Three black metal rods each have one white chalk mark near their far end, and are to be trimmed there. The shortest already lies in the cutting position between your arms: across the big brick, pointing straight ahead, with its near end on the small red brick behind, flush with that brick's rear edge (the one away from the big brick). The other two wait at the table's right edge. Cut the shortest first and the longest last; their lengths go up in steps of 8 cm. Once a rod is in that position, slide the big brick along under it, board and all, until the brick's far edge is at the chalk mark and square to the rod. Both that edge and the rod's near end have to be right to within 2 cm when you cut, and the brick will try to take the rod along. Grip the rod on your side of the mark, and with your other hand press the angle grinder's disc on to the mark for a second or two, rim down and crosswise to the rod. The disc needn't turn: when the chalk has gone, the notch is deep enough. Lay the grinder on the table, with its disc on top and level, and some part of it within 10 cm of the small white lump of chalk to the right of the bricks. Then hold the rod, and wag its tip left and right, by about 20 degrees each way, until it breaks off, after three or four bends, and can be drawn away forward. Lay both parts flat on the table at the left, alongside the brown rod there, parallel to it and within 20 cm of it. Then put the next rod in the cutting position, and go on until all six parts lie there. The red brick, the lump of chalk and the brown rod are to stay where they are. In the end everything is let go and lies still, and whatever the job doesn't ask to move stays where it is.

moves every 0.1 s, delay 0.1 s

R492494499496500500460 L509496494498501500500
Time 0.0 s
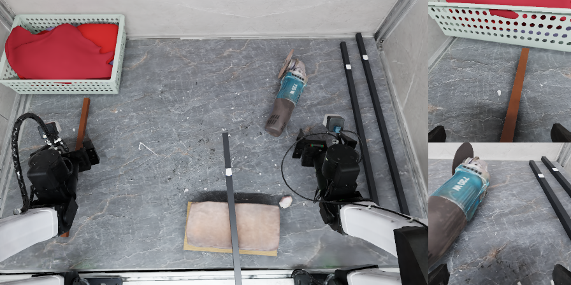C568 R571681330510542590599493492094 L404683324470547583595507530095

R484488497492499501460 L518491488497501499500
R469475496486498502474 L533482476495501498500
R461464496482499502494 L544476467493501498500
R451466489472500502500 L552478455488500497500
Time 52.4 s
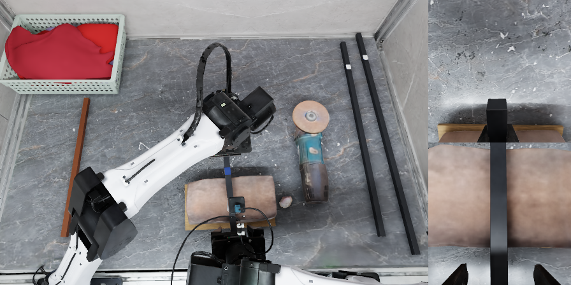C568 R513677267496582557600499508060 L508674317498598522600500508014

hold
hold
R499500500500500500460
R499500500500500500460
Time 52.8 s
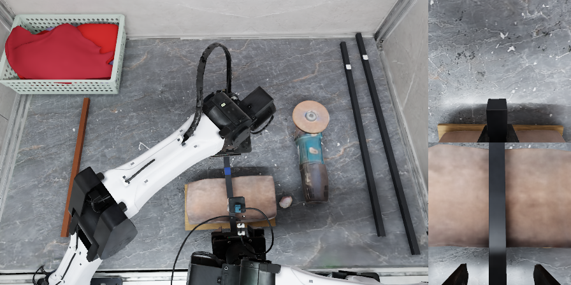C568 R513677267496582557600499508042 L508674317498598522600500508014

R499500500500500500460
R499500500500500500479
R500500500500500500487
R501500500500500500487
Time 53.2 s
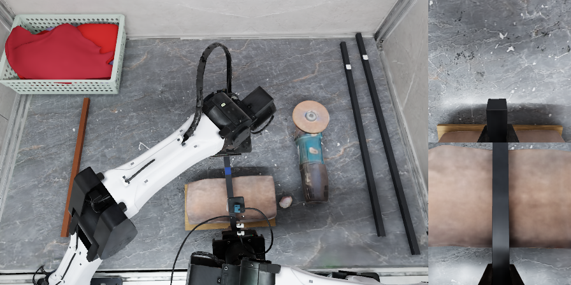C568 R512676267495582557600500509014 L508674317499598522600499508014

R501500500500500500487
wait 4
L494501499500489500490
L488501498500479500490
R501501500 L483501496500470500490
R501502500 L479501494500464500490
R501502500 L480501494500466500490
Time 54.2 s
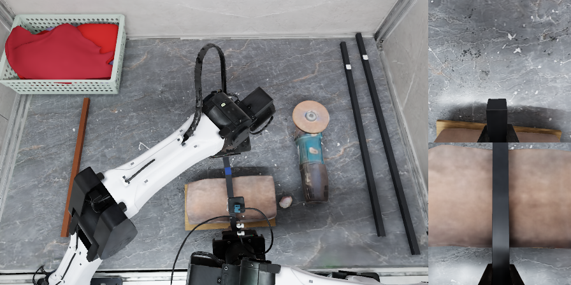C568 R512677267495582557600500509014 L505674317495597522597500523014

L482501494500470500490
L490500497500485500490
L497500499500497500490
L506500502501513500490
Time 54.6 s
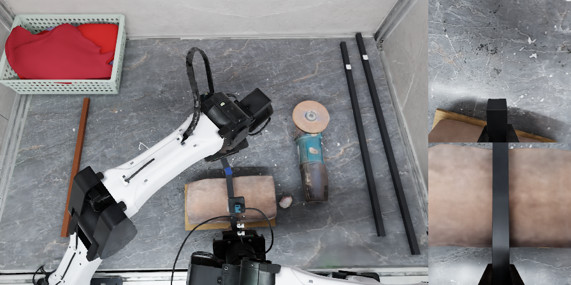C568 R512677267495582557600500509014 L503675316492598521593500536014

L514500504501527500490
L522500504501538500490
L525500503500546500490
L526500501500546500490
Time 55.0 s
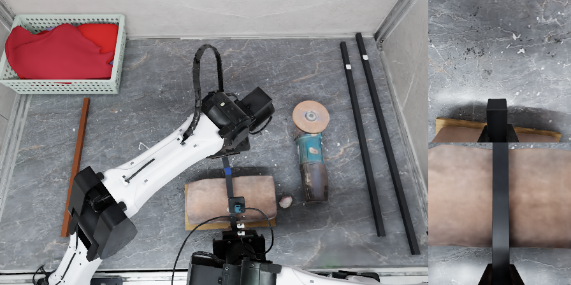C568 R512677267494582557600501509014 L507674317498598522599500511014

L526500498500546500490
R501501500 L521500497500536500490
R502501500 L515500498500526500490
R502501500 L506500500500510500490
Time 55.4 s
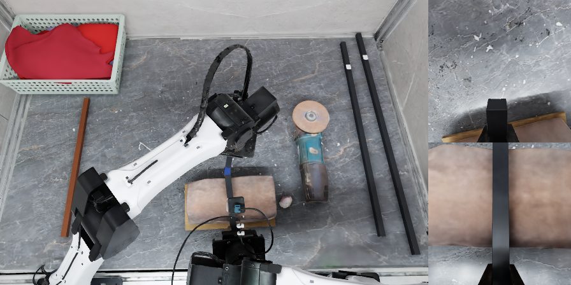C568 R512677267494582557600501509014 L513675317505598521598500478014

R502501500 L499500501501498500490
R502501500 L489500502501482500490
R502501500 L481500503501469500490
L474500501500457500490
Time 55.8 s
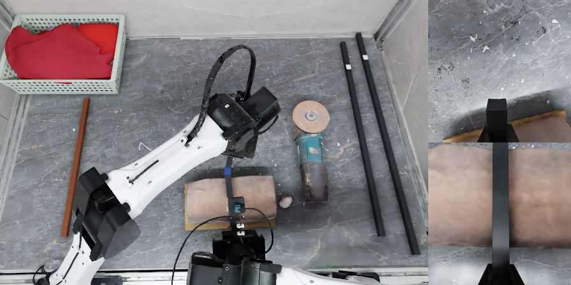C568 R512677267494582557600501509014 L512675317503598522599500484014

L471500498500450499490
L470500495500449499490
L471500492500450499490
L477500492500460499490
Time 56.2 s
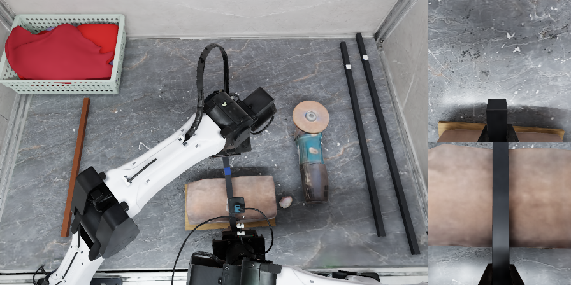C568 R512677267494582557600501509014 L505675317494597521597501523014

L483500493501469499490
L493500497501487499490
L501500500501500499490
L510500503500517499490
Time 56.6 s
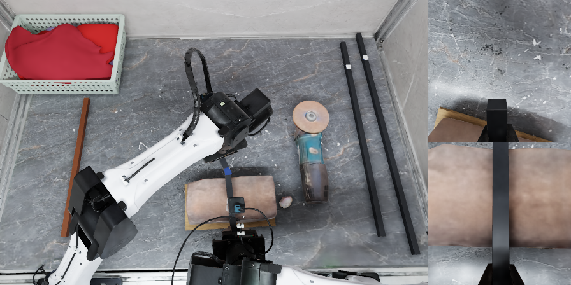C568 R512677267494582557600501509014 L502674316490597520592501539014

L518500504500530499490
L524500504500541499490
L528500503500547499490
L528499501501547499490
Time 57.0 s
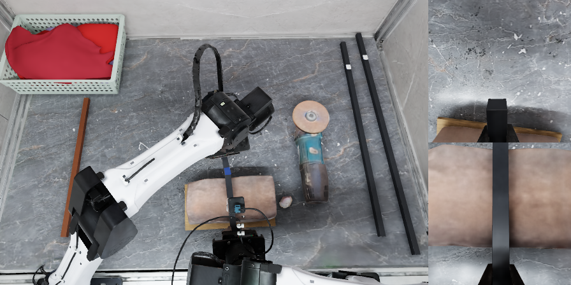C568 R512677267494582557600501509014 L507675317498598522599500510014

L528499499501545500490
L521500498501535500490
L515500498500525500490
L505500500500508500490
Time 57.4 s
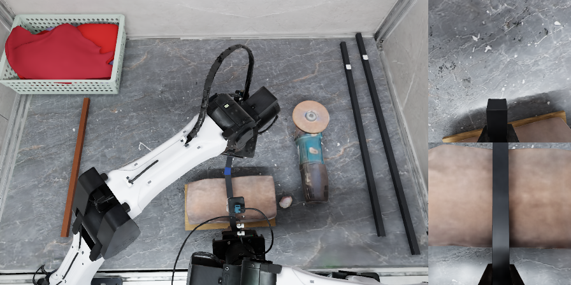C568 R512677267494582557600501509014 L513675317506598521597500476014

L497500502500495500490
L490500503501483500490
L484500503501474500490
L482499504500470500490
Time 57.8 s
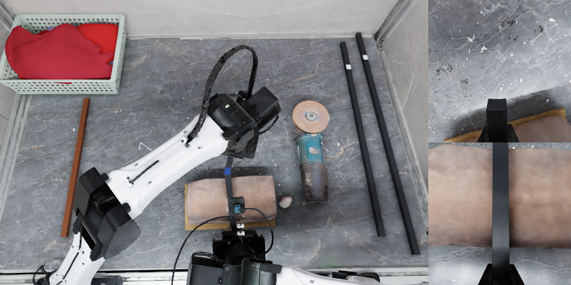C568 R512677267494582557600501509014 L512675317504598521598500480014

L481499505500468500490
L485497510500475499490
L489494515500482499490
L492491522501488499490
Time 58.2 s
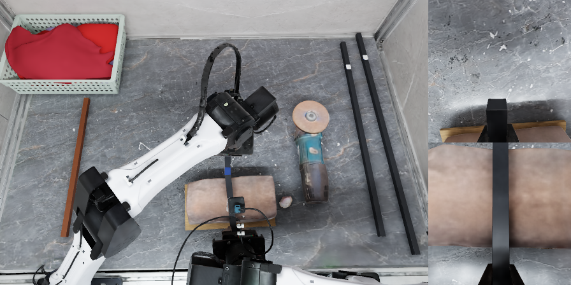C568 R512677267494582557600501509014 L509675317498598520600502499014

L493488528502490498490
L493487531503491497490
L491491526502493499490
L492505510498496503490
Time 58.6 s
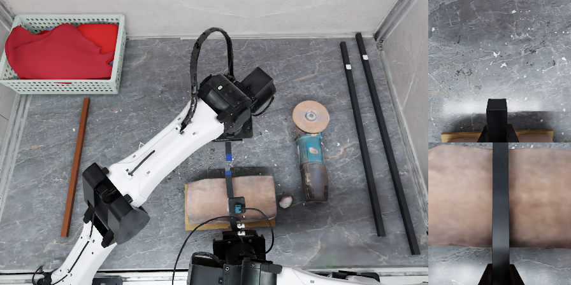C568 R512677267494582557600501509014 L508667327503597525600496506014

L493514501496497505490
L494516496496498505490
L496512497497498503490
L498509499
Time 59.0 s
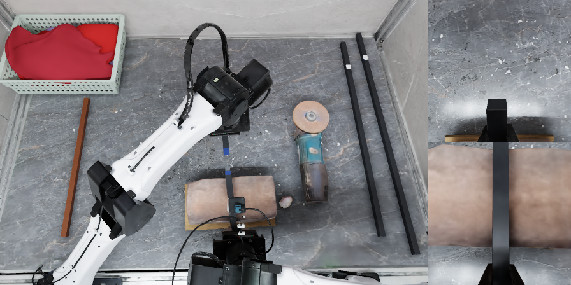C568 R512677267494582557600501509014 L507669328500597523600498507014

L498509499
L498509499
L498508499
L499505500
L501502501
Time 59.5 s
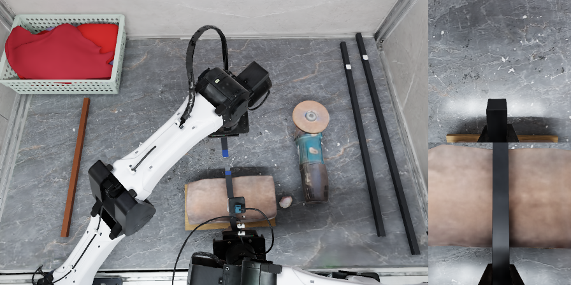C568 R512677267494582557600501509014 L506671327498598521600501508014

L502500502
L501500502
L501499502
L502499502
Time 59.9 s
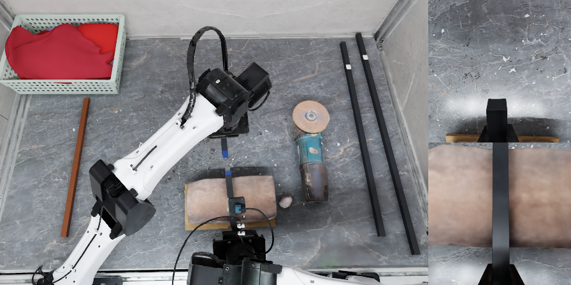C568 R512677267494582557600501509014 L506671327498598521600500509014

L501499501
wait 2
R500498500500500499531 L489498499
R500494500500500499531 L477498497
R499494500500500500525 L457494493500502500490
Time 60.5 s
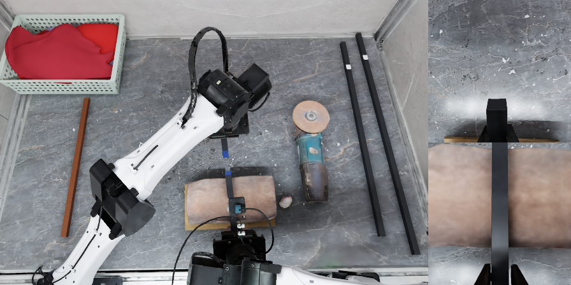C568 R514678267498582557600497509042 L504677325494598518600505509014

R495491500 L444476498504502495490
R492480501500501505500 L434467499506503492490
R491469501499501505500 L429469496507503491490
R498453508498501506500 L430483485505505493490
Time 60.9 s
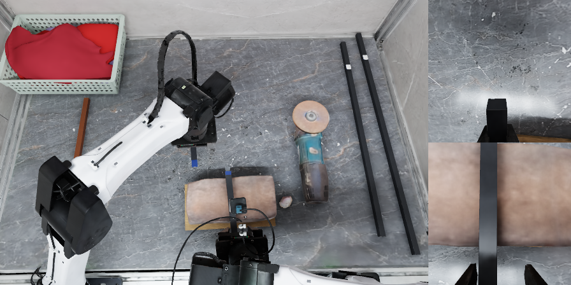C568 R515677267501582557599493509043 L480674322492598516599506511014

R505442514498501507500 L433495477503507494490
R527451529497501506500 L438505468502508494490
R543464538495499505500 L442509463502508494490
R552481543494497503500 L444512459502507494490
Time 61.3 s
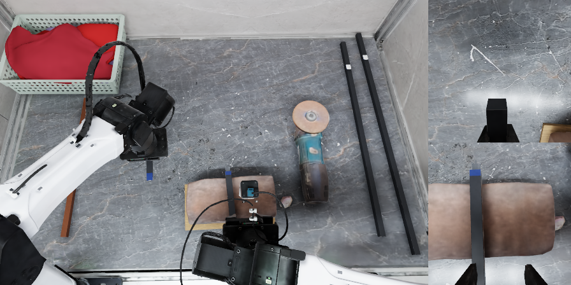C568 R523663277502582556600498500043 L455677310493599514599506510014

R551492543494493502500 L447513458503507494490
R544496544495490504500 L448517459503507495490
R537494548496488506500 L449521459503508495490
R534491552499486508500 L460525468502508496490
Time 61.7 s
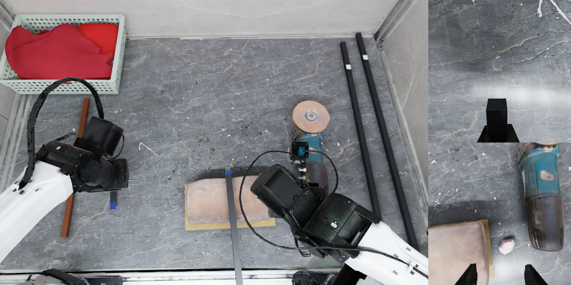C568 R548664292511587548599493491043 L434684293495599514599504510014

R531489555501485509500 L470528475502509496490
R531488559503484509500 L487525489503509496490
R531486564505484508500 L497521498504508496490
R531478572508485509500 L504514505505506496490
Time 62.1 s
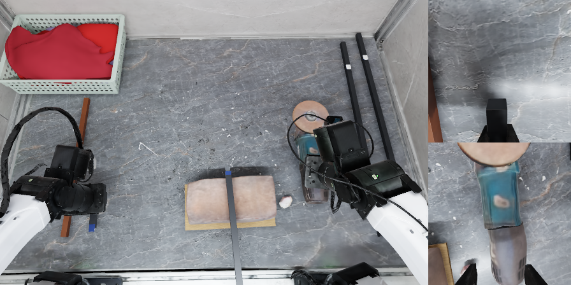C568 R567669304510593537599493491043 L424693285495599512600504506014

R534474576511486508500 L506511507505505496490
R538479575511487507500 L505508505503503496490
R542485572511488506500 L505506502502502497490
R544498564511489505500 L504503501501502497490
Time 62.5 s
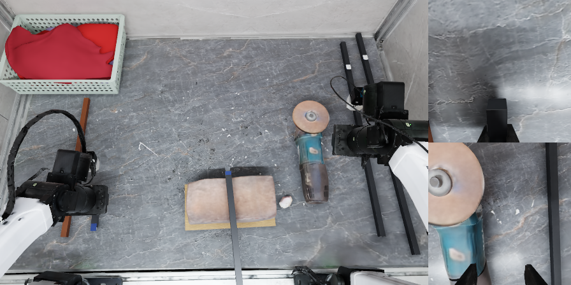C568 R585670321505594533600497492043 L425695287496599515600503504014

R545507559511490504500 L504502499501502497490
R541513551512490503500 L504502498500502497490
R537514548513491502500 L504502498500502497490
R528507544514491502500 L504501498500501497490
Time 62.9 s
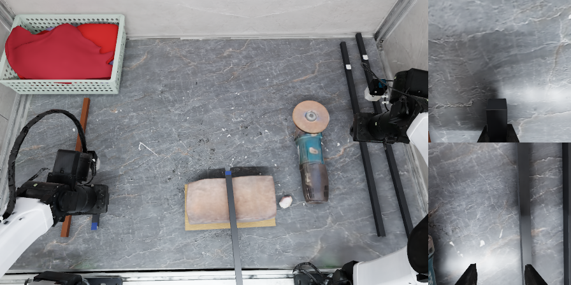C568 R601683330503596529600499493043 L425696287497599516600503503014

R522499543515492501500 L503500499
R512487539515493501500
R505479535516494501500
R500475531515494501500
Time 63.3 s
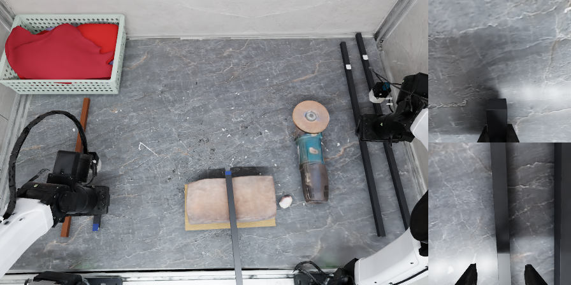C568 R606689333502596529600499495043 L426696287499599515600500503014

R499475529514495501500
R499476527513495502500
R499476527513495502500
R499478524512496501500
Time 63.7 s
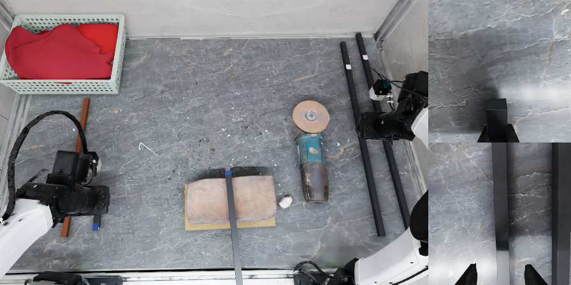C568 R607687337501594534600500498043 L426696287499599516600500503014

R498486515508497501500
R498492507504498501500
R498494503
R499494502
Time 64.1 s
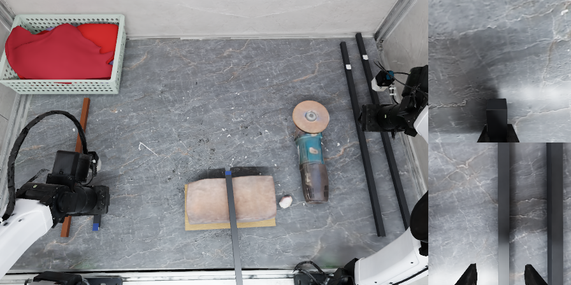C568 R606684341498592540600501500043 L426696287499599516600500503014

R500496500
R501497500
R501497499
R500497499
R501497499
R500497499
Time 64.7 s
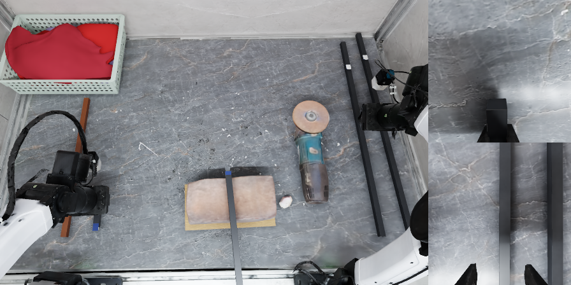C568 R606684341498592540600502501043 L426696287499599516600500503014

hold
hold
hold
hold
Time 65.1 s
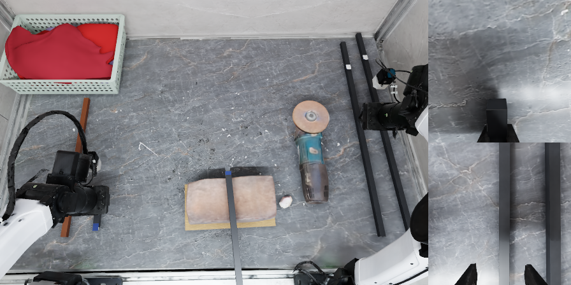C568 R606683341498591540600501501043 L426696287499599516600500503014

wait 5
R502509500 L500500500500500500519
R503517500 L500500500500500500519
R502526500 L500500500500500500516
R502534499
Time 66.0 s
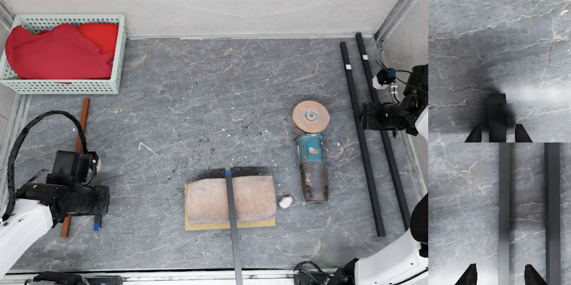C568 R606683342499591542600501501043 L426696287499599516600500503031

R501537496 L500490500
R501536497 L500479500
R501533497 L502459499502500500534
R500531497 L505443499503499500534
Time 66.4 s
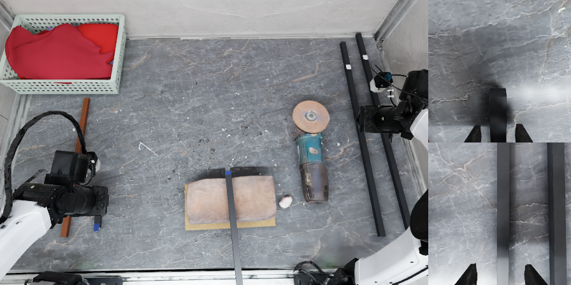C568 R606688342500590543600500500043 L426692287499598517600500502046

R500530496 L522438488503499500519
R499531495497500501500 L538442474500498501500
R499529494497500502500 L553461459497497501500
R499527494496500502500 L557474454497493502500
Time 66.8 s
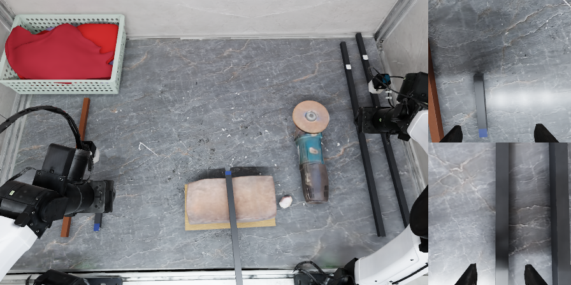C568 R607690342500590544600500500043 L439672284503597525600498496065

R499524494496500502500 L557483454498489503500
R499523494496500502500 L557484458501487503500
R498522495497500502500 L558483464503485503500
R498522494497500502500 L558483467505484503500
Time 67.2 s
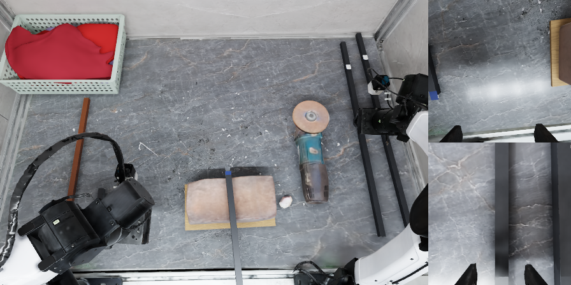C568 R607691342500590543600500500043 L462667268503597523600499493065

R498520494497500502500 L560484469505484502500
R498512496 L561485469506485502500
R499503500 L562489471506487502500
R499499501 L563493472507488503500
